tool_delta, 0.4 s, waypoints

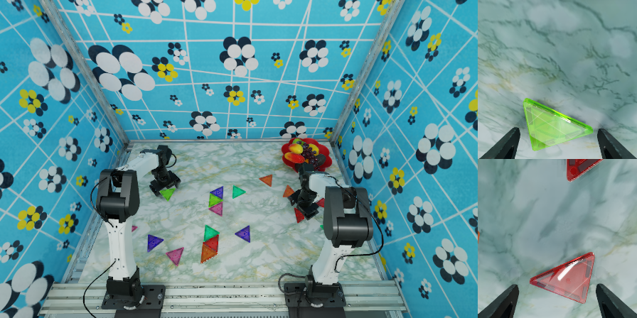R 261 876 429, -1 100 0, 55 1 -83, 77. L -328 882 532, -1 100 -3, 73 2 68, 77. Camera 898, 0 77 64, 100 0 0

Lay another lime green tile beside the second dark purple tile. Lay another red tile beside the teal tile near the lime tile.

R500502507498498500499 L501501501499501500499
